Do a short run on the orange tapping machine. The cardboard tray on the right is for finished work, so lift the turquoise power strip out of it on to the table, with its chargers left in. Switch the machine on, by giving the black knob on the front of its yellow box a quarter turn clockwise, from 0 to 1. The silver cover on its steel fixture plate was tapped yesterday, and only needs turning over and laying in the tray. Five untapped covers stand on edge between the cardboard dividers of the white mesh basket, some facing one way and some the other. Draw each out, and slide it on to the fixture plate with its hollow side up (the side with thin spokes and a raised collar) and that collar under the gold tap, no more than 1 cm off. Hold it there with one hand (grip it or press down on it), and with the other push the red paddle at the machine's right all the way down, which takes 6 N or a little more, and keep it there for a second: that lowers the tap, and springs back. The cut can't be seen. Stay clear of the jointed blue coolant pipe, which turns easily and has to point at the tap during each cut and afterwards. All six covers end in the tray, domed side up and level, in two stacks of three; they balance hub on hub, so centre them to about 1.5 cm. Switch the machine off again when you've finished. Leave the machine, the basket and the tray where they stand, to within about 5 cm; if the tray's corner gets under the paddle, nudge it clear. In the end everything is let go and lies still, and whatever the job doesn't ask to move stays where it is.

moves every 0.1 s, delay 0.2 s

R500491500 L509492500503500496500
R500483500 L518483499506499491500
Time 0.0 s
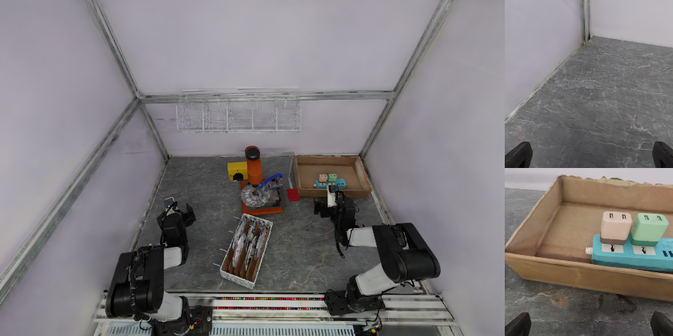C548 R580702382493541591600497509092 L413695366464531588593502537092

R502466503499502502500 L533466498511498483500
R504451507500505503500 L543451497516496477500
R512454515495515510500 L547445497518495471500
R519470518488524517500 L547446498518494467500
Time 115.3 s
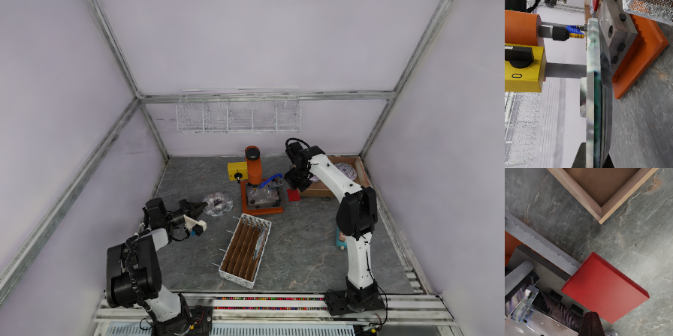C548 R543690385491599512565515426000 L448684365581516557494598482006

R508506490495501497500 L514496527514518496495
R505506493496500498500 L529498528512520497495
R502505496 L545497527509521498495
R500502499 L555498524507522499495
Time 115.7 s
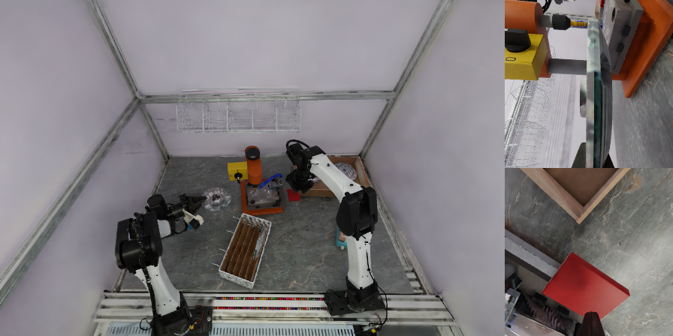C548 R546691383495600507565509424000 L447688376587505550499600492006

L547499516504517499495
L535501510503511499495
L525504505501506499495
L521505504501504500495
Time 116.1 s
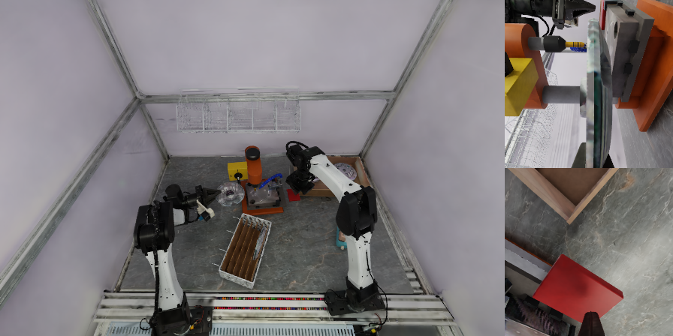C548 R546692382496600505565507424000 L462689383595501532499600498006

L514501505502503500495
L510498506502502500495
L506499506
L504500505
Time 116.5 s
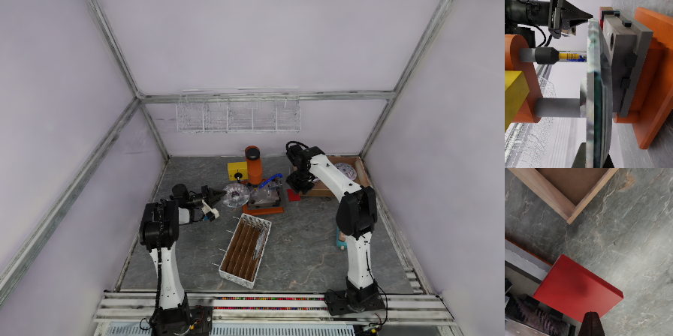C548 R546692382496600505565507424000 L467691383596501528500600498006

L504500505
L504499505
L504499504
L503498502
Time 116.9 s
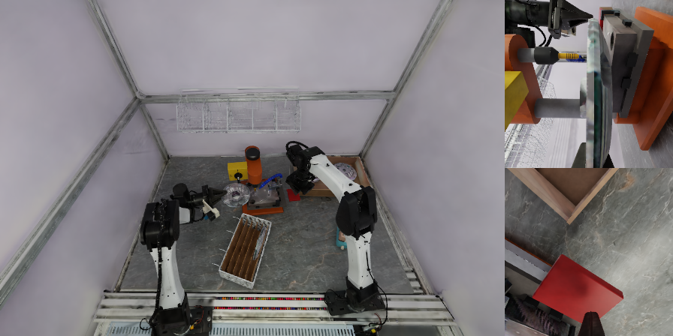C548 R546692382496600505565506424000 L467691384596501528499600498006

L501498501
L500499500
hold
hold
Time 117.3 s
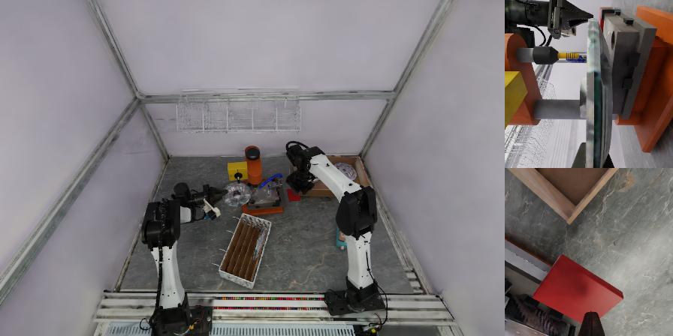C548 R546692382496600505565506424000 L468691384596501527500600499006

hold
hold
L512500502500503500495
L524501503500505500495
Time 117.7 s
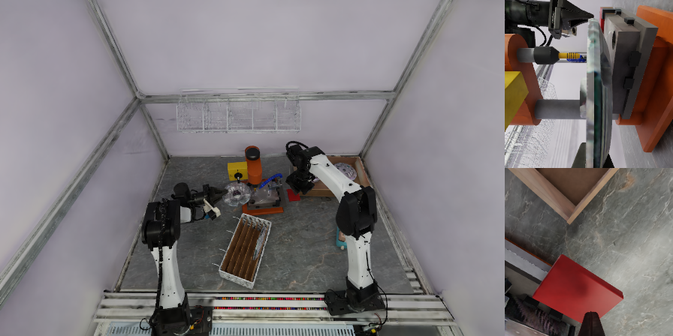C548 R546692382496600505565506424000 L468691384596501527500600499006

L533501504500507500495
L536502503499507500495
L531504503498506500495
L527506503498505501495
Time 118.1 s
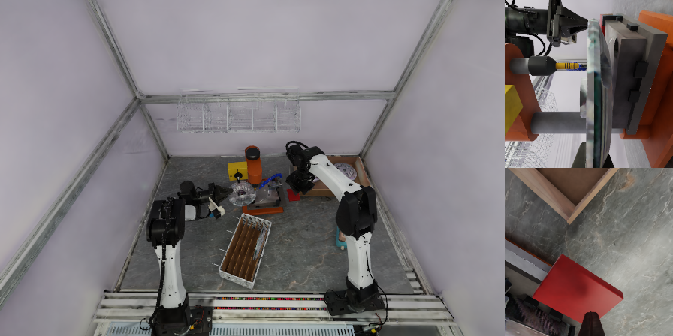C548 R546692382496600505565507424000 L476691385598500521500600501006

L524507503497504501495
L524508503498504501495
L518510502498503500495
L513511502
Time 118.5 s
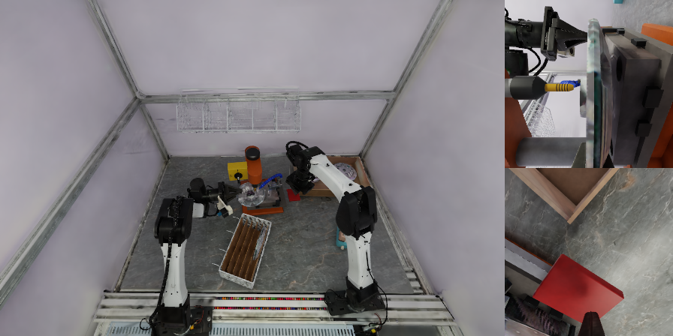C548 R546692382496600505565507424000 L485692386599501515499600501006

L505508501
L501502501
hold
hold
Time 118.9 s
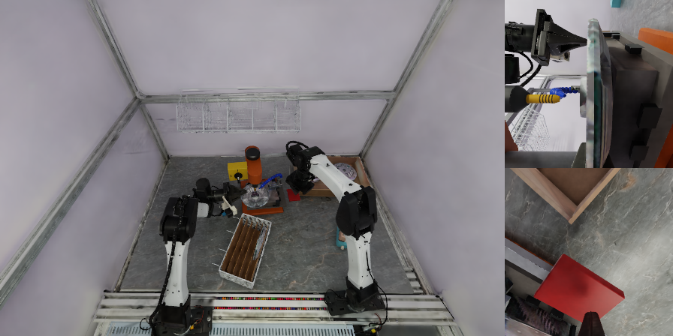C548 R546692382496600505565507424000 L489694386599501513499600500006

hold
R500511500
R501522500
R501532499
R502536498
R501535500
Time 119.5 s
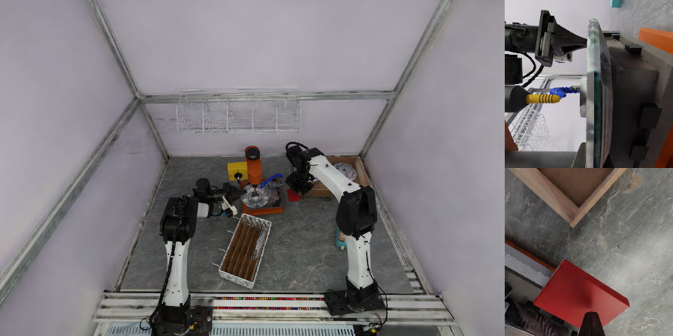C548 R546695382495600505565507424000 L489694386599501513499600500006

R502545499
R502548499
R502547499497500498500
R502544499497500497500
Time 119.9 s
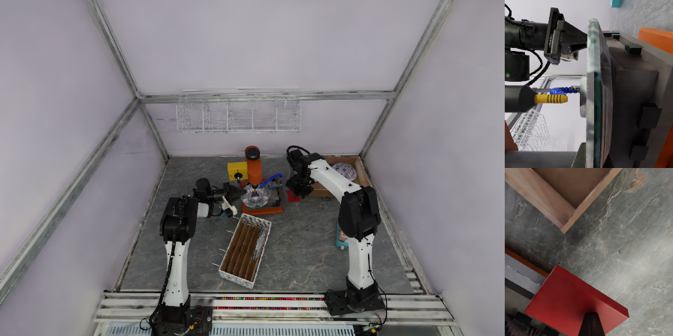C548 R546699382494599508565510424000 L489694386599501513499600500006

R502545498497500497500
R502546498497500497500
R502549498497500497500
R502553498496500497500
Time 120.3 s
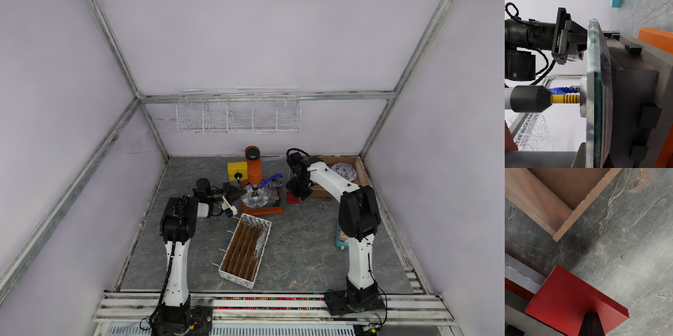C548 R546702382493599509565511425000 L489694386599501513499600500006

R502557498495500497500
R502561498495500496500
R502565498494500496500
R502564499494500496500
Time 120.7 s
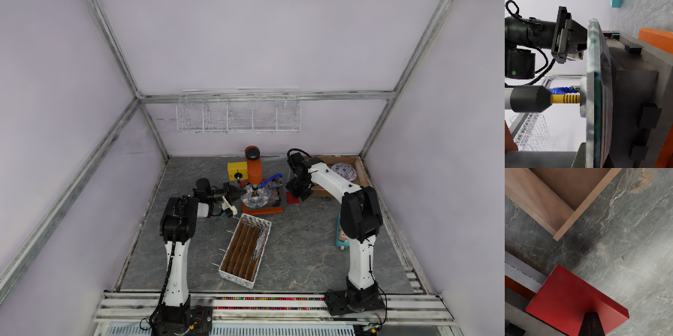C548 R546702382492599510565513425000 L489694386599501513499600500006

R501563499494500496500
R501561500495500496500
R501561499495500496500
R501561499495500496500
R501561500495500496500
R501561500495500496500
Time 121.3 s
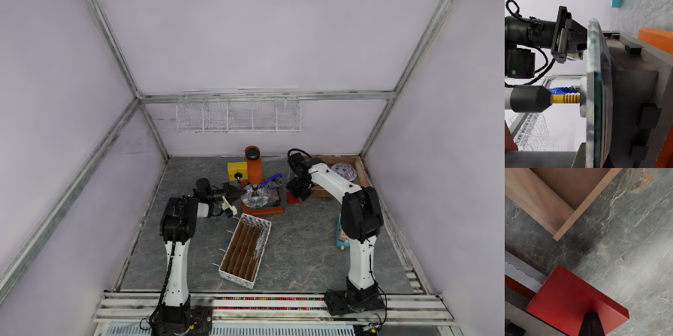C548 R546702382492599511564513425000 L489694386599501513499600500006

R501560500495500496500
R501560500495500496500
R501560500495500496500
R501561500495500496500
R501560500495500496500
R501545500495500496500
R501529500495500496500
R502517498494500496500
R502503498494500496500
R502489498495500496500
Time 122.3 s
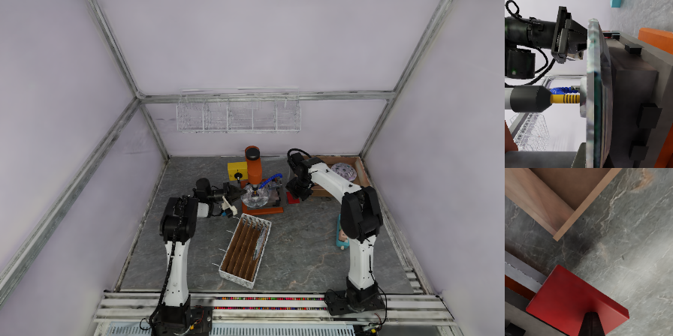C548 R546702382492599510565512425000 L489694386599501513499600500006

R502483498496500496500
R502496497495500496500
R505498491495500496500
R505498491497500497500
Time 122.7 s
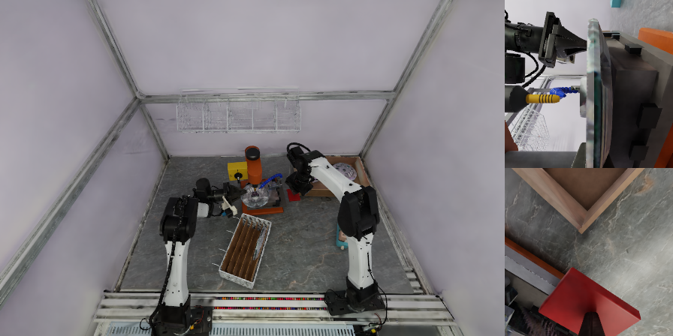C548 R545696384492599509565512425000 L489694386599501513499600500006

R504499493498500497500
R503499494
R503499494
R503499496
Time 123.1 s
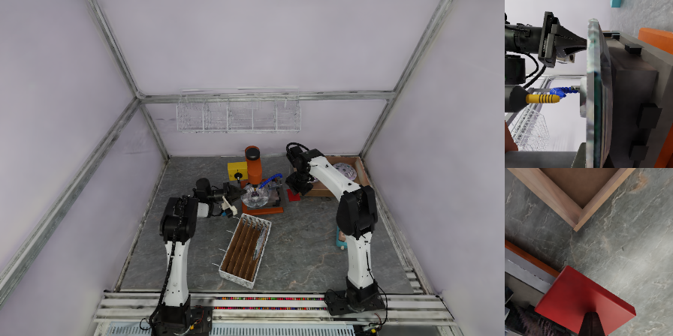C548 R545695383494600507565509424000 L489694386599501513499600500006

R503499497
R502499498
R501499498
hold
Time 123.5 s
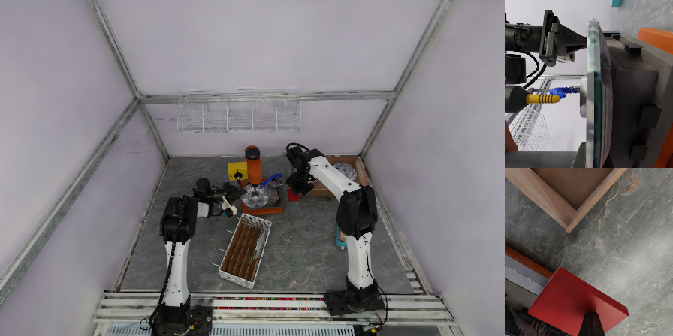C548 R546695383495600506565507424000 L489694386599501513499600500006

hold
hold
hold
R500498500
R500497500
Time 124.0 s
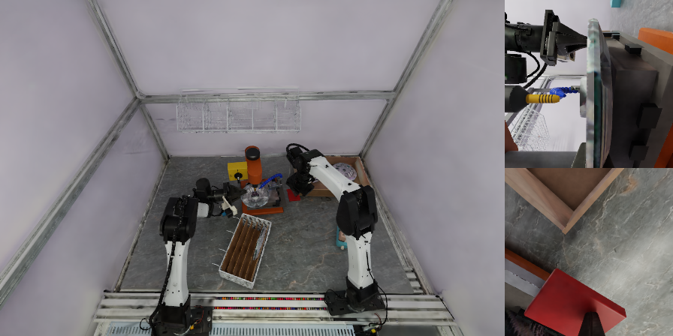C548 R547696382496600505565506424000 L489694386599501513499600500006

R499497501
R499497501
R499489501502500502500 L490496500500497500495
R500480500503500502500 L480492500499495500495
R500473496509491506500 L465491499499492500495
R500468492514483509500 L451490496499490500495
R500470489518475512500 L440489496500489500495
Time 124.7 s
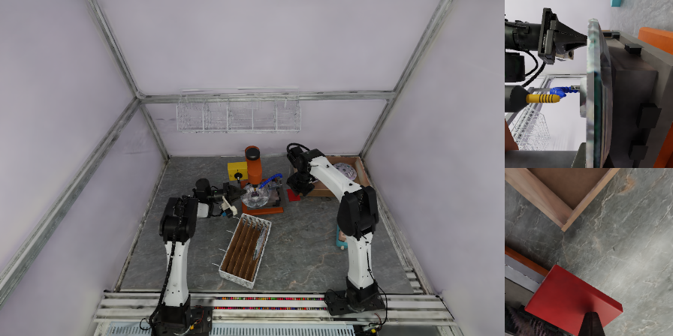C548 R547694382496600506565508424000 L488694386599501514499600499006

R497474493522471514500 L438487494501489500495
R496479496525466515500 L437483485501488500495
R494481498528463515500 L435476475502488499495
R490477497533456516514 L436465466501487498495
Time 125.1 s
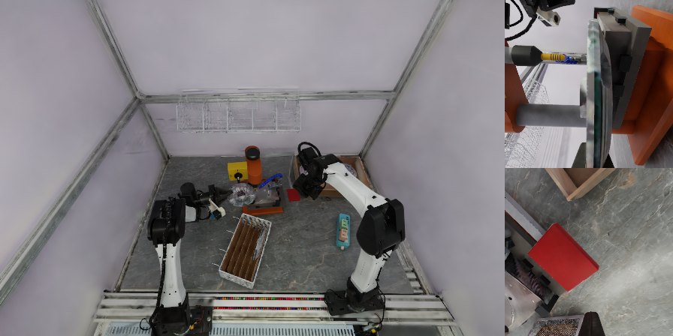C548 R550685373485597518577523441000 L471696386596502528500600495006

R488471496539451517506 L436457462501486498495
R484467494545445515506 L460445454494490494495
R480465493549442513500 L483438448486494489495
R475464493554440509511 L505441446478498484495
